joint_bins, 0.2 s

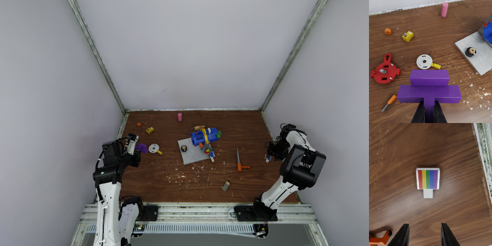R joints -30 104 76 -62 0 1, 288 -466 73, 0 0 -100, -50 -87 0, 40. L joints 13 44 53 -54 21 19, 236 299 240, 72 -20 -67, -27 -96 1, 12. Camera -130 49 910, 64 2 -77, 0 -100 -2

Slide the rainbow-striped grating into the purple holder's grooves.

128 128 128 129 128 128 108 128 128 128 128 128 128 0
